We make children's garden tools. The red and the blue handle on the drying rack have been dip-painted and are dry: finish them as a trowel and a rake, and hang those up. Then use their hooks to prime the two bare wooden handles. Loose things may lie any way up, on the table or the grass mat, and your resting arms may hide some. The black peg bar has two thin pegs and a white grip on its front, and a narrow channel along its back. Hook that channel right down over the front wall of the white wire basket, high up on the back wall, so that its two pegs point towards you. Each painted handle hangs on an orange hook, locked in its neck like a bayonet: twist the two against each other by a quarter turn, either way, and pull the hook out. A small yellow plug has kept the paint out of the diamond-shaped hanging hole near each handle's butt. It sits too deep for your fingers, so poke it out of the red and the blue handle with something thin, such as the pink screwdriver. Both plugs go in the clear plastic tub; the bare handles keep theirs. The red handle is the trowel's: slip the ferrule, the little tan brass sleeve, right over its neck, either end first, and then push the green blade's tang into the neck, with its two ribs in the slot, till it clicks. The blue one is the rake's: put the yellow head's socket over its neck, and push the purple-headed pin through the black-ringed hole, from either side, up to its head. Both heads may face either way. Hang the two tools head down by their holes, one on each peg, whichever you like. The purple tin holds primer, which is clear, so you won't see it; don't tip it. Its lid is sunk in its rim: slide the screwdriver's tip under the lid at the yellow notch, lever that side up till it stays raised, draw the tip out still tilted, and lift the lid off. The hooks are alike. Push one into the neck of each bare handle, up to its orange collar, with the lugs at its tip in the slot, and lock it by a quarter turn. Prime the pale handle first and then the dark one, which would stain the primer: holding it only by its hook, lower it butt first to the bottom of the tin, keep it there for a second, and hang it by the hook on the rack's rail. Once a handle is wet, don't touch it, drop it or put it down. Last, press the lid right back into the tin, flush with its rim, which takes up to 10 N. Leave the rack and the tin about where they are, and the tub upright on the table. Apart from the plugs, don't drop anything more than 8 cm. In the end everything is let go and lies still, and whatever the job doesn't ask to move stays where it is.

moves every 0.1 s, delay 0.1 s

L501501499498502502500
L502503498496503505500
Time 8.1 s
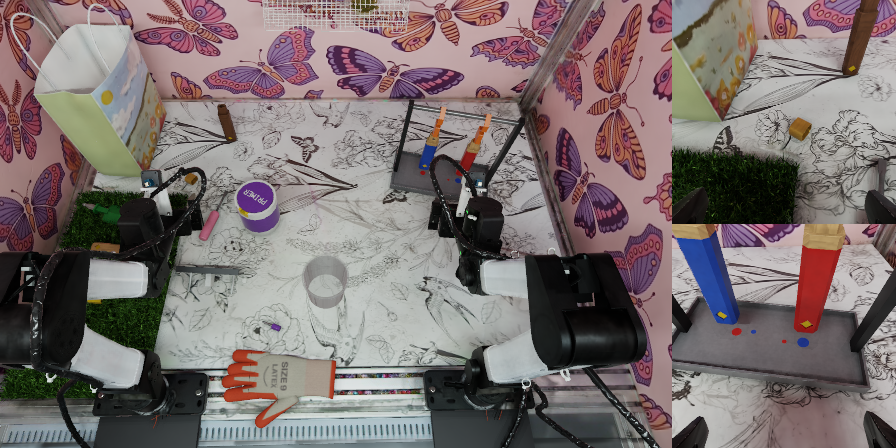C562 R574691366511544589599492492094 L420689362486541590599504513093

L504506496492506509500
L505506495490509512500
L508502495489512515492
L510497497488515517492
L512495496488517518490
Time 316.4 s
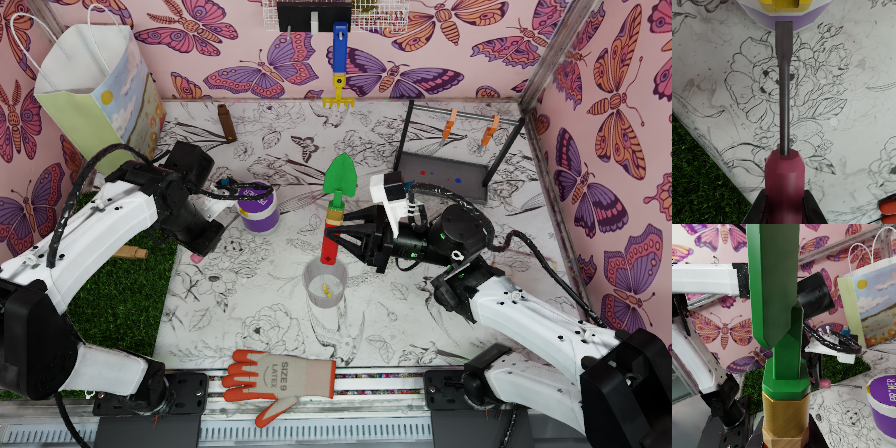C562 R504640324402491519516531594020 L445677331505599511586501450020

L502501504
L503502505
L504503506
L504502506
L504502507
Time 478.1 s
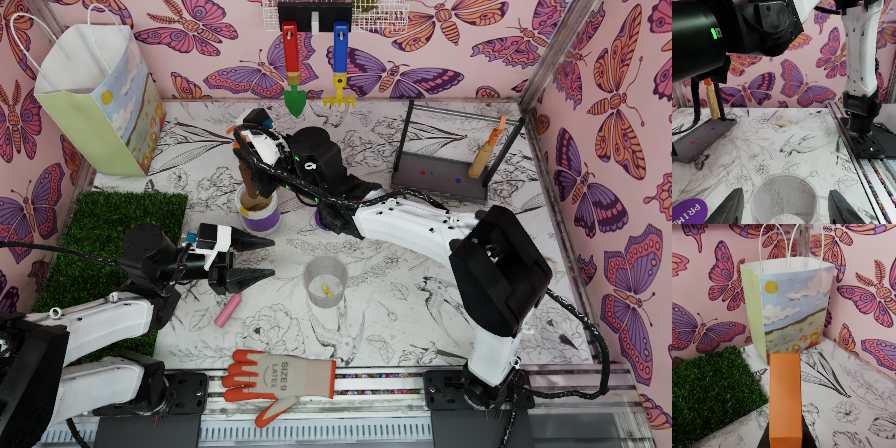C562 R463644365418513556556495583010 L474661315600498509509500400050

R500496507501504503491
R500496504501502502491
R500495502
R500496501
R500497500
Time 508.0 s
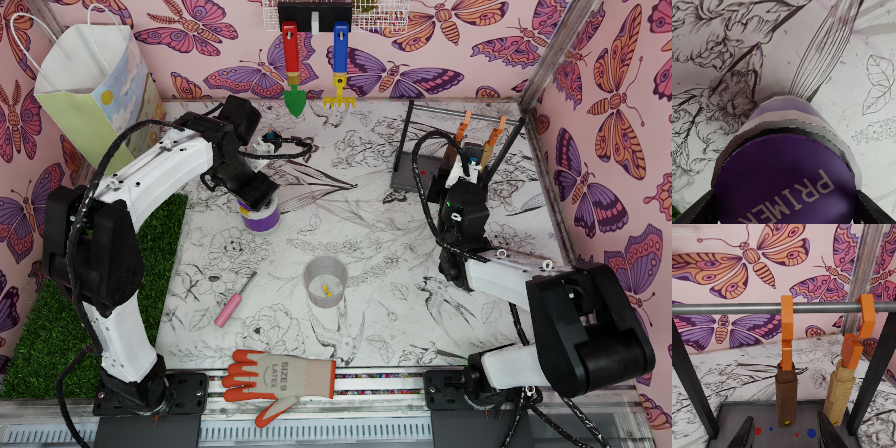C562 R567663372525509596597495476036 L463679361512598519582501443077

L500499499499500500516
hold
hold
hold
hold
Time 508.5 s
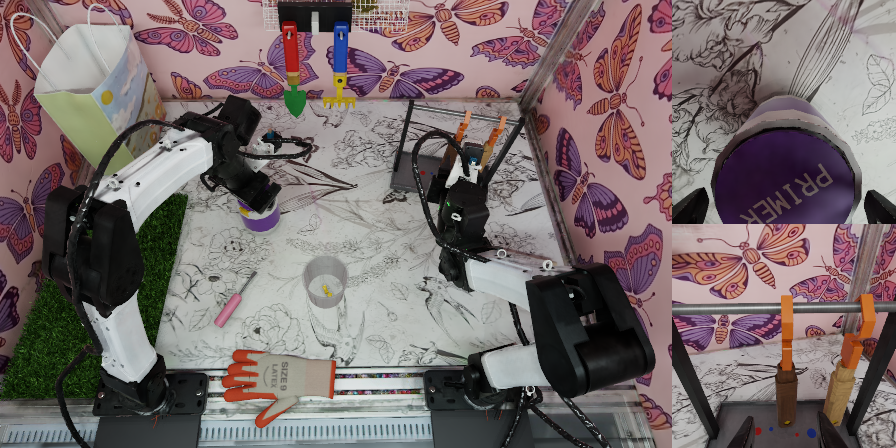C562 R567663372525509596597495476036 L463679361511598518582501443092

hold
L501499502
L501499502
hold
hold
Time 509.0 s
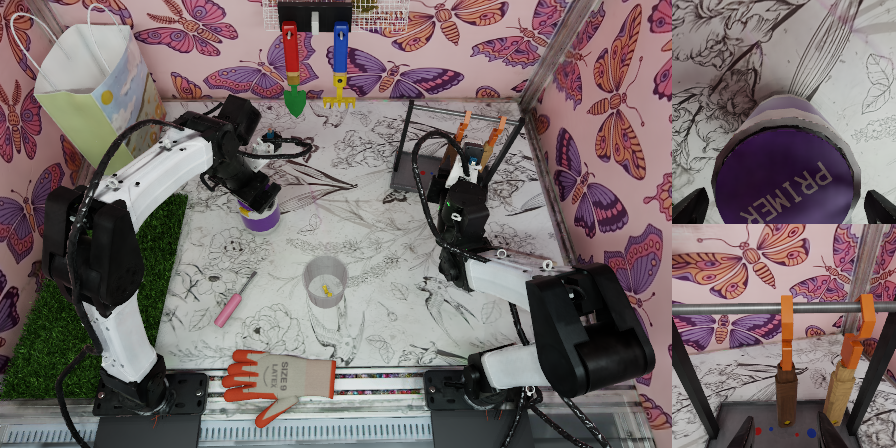C562 R567663372525509596597495476036 L463679361511598518582501443092

hold
L500494501
L500487501
L500483500
L500484498
L499491495497500501482
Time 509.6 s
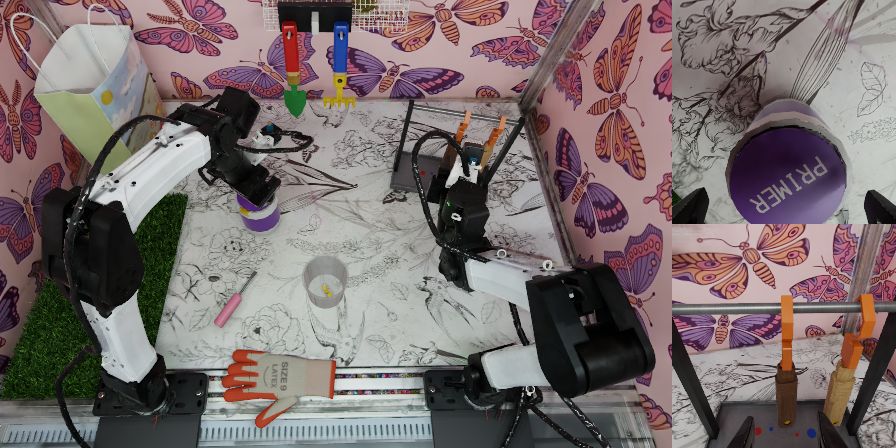C562 R567663372525509596597495476036 L463675362512597520582502443092

L498495495497500501482
L499501495497500501471
L499505496498500501481
L499509497498500500474
L500513498499500500483
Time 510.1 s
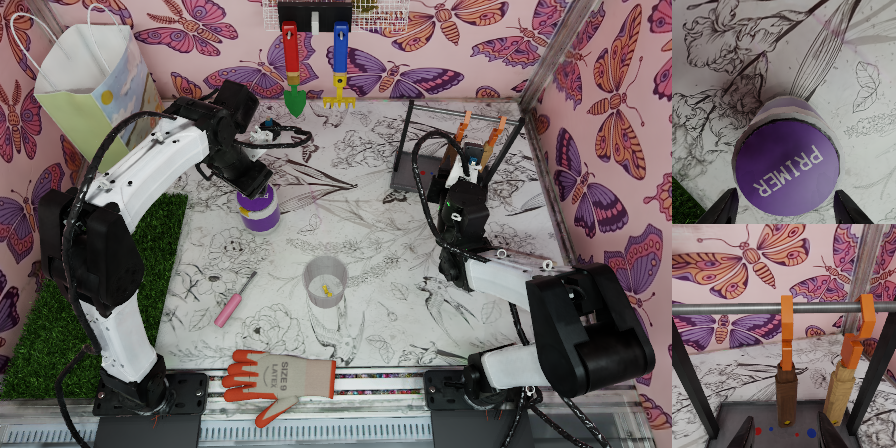C562 R567663372525509596597495476036 L463672362512597519582501443049

L499517497498500501491
L499520496
L499520497
L499521496497500501500
L497524492495500502500
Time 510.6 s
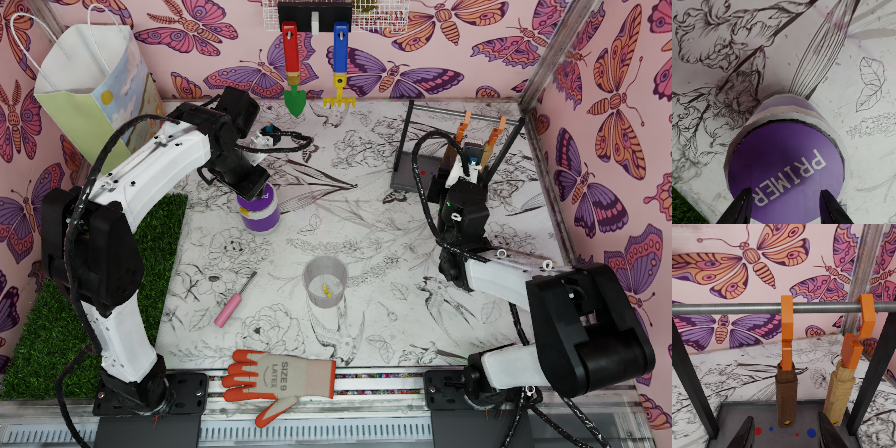C562 R567663372525509596597495476036 L463675361511598518582501443041

L495528489492500504500
L491538480487500506500
L487545474483500508500
L484550467480500509500
L485546468481500509500
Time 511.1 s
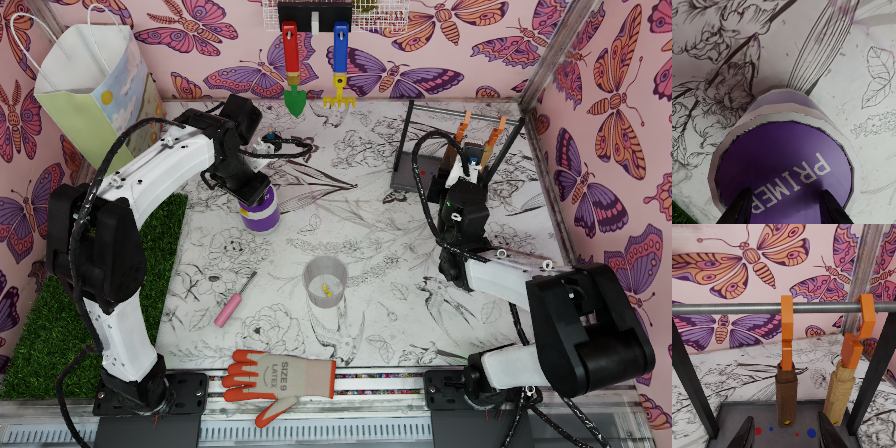C562 R567663372525509596597495476036 L463679360510598515582500443041

L485547469482500509500
L485548469482500509500
L491531482490500505500
L498514495497500501500
L499511497498500501500
L499509499499500500500
L499509498
L499509497
L499509497
L499509497
L499509497
L499509497
L499509497
L499509498
L499509498
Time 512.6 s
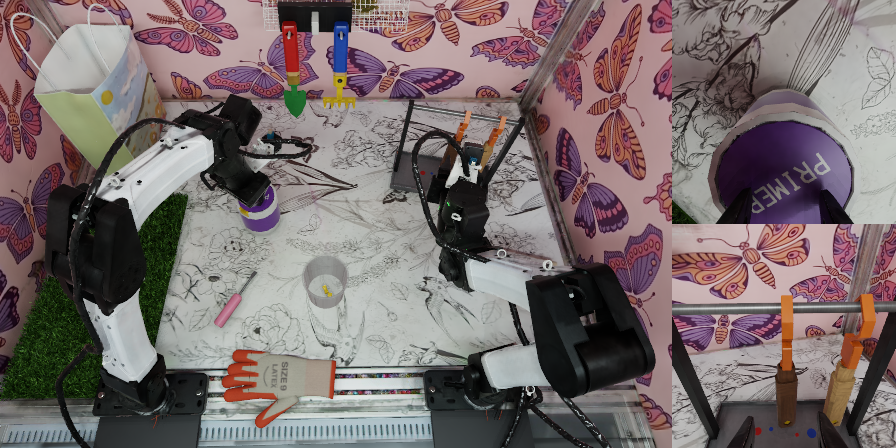C562 R567663372525509596597495476036 L463679360510598516582500443041

L499509498
L499509498
L499509498
L499509498
L498505496
L497502494497500501500
L498492494
L498482495498500501500
L498470496500500500500
L499460497503500499500
L497461491503500499500
L494462485
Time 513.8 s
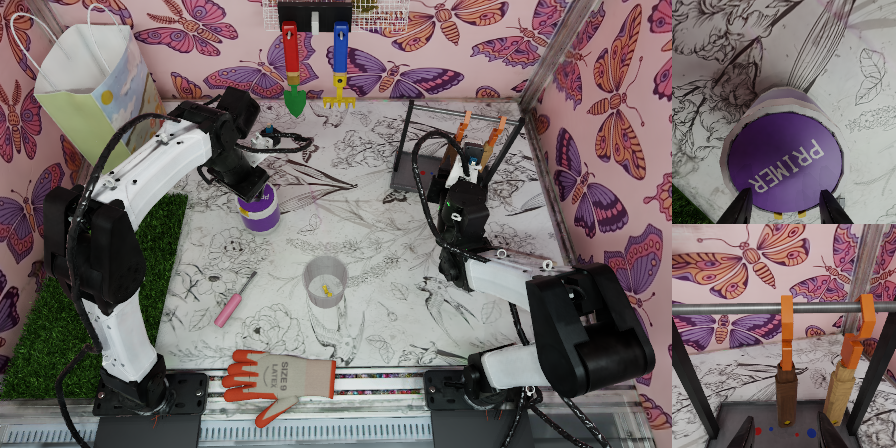C562 R567663372525509596597495476036 L462673360510598515582500443041

L494466485503500499500
L496471488503500499500
L497479493503500499500
L498485495
L499487497
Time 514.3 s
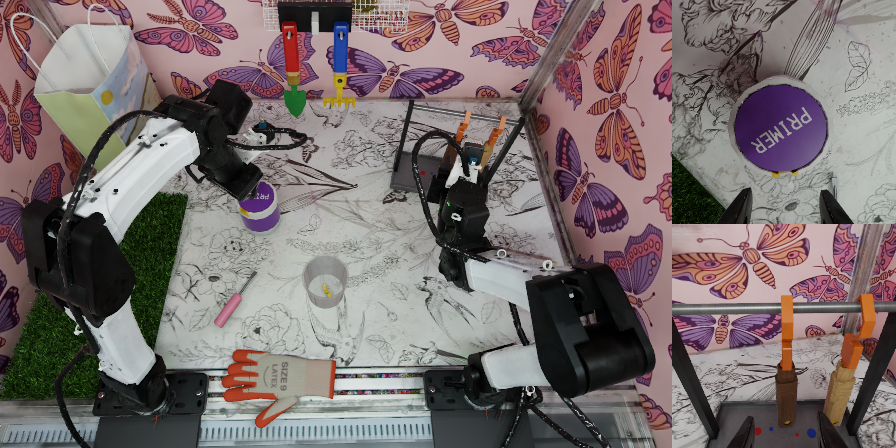C562 R567663372525509596597495476036 L461667357511598517582501443041

L499487497
L499487497
L499487497
L499488498
L500491499
L500494501
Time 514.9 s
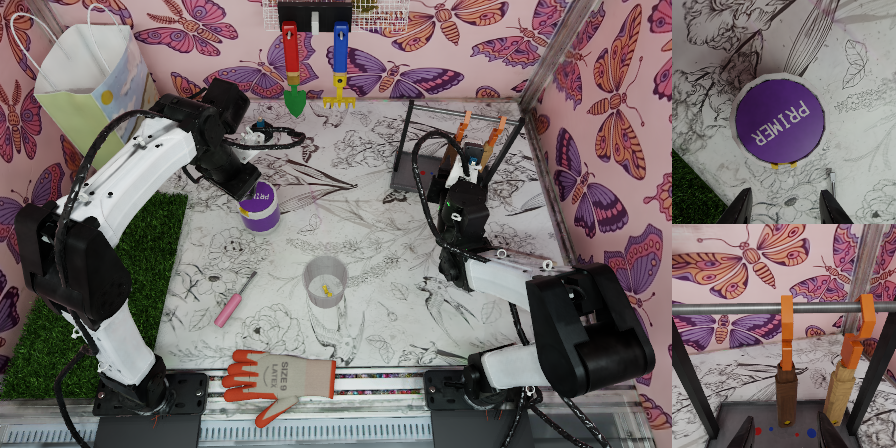C562 R567663372525509596597495476036 L461665355511598518582501443041

L501498501
L501499501
hold
hold
hold
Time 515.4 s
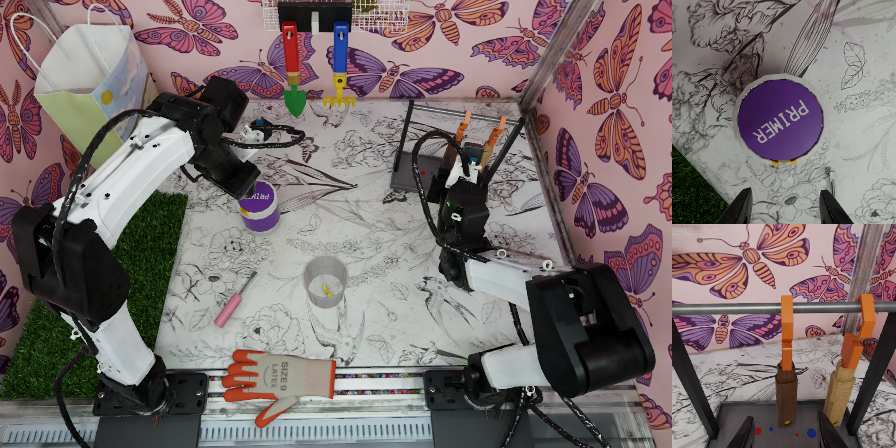C562 R567663372525509596597495476036 L461664356512598518582501443041

hold
hold
hold
hold
hold
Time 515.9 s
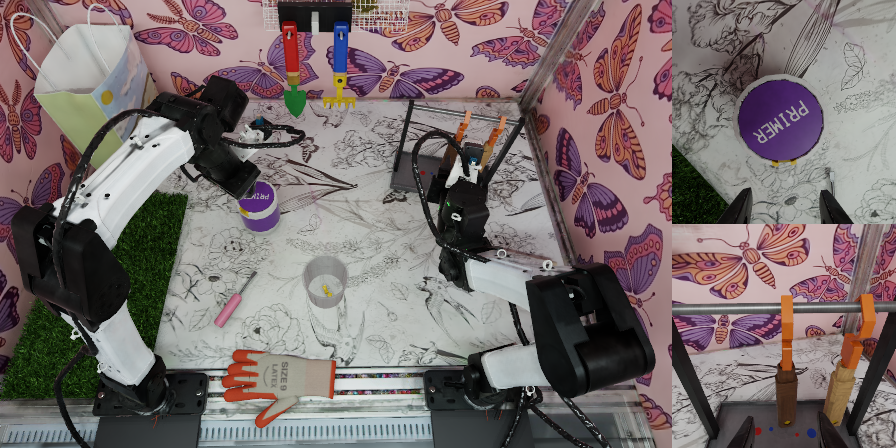C562 R567663372525509596597495476036 L461664356512598518582501443041

hold
hold
hold
hold
